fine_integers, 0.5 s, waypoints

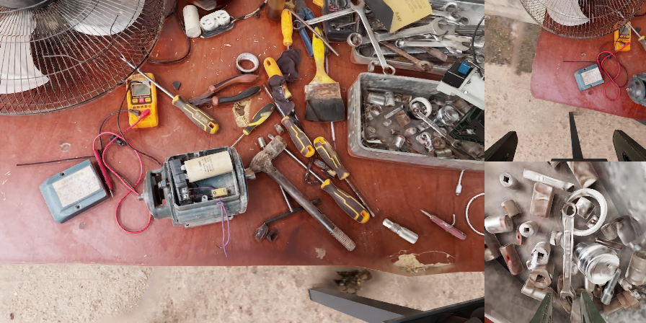R 338 -429 67, 13 5 -99, 59 -80 4, 27. L 272 358 306, 44 1 -90, 1 -100 0, 92. Camera 191 70 573, 28 -15 -95, -18 -98 10
33786,-42926,6673,-29724,-9800,-2227,2681,27200,35829,30639,-30543,-107,-7157,9220

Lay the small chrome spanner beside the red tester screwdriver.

33479,-43478,5673,-29876,-9570,-1880,2750,27207,35829,30649,-30539,-95,-7165,9220
